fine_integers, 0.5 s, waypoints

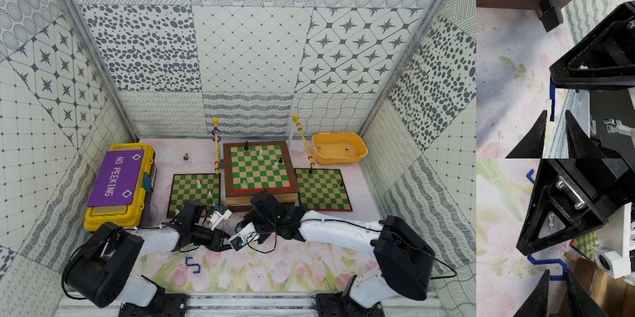R 222 28 101, 21 60 -77, 68 48 55, 23. L 174 58 80, -9 -90 -42, -43 -34 83, 25. Camera -99 49 879, 63 -1 -78, 0 -100 1
22234,2846,10124,-11830,-26546,-10318,2269,17439,5833,7982,19420,-5072,1963,2538

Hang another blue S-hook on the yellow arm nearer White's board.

22202,2906,10164,-11914,-26511,-10300,0,18026,5771,7772,19491,-4930,2110,2642
